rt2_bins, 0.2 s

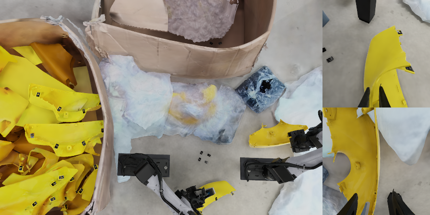R 138 -440 155, 0 1 -100, -97 -24 0, 49. L -123 -26 106, 22 -71 -67, -91 -39 12, 11. Camera 58 195 1504, 17 1 -99, 3 -100 0

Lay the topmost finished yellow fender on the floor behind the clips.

0 128 128 128 128 128 128 117 128 128 128 128 128 128 255
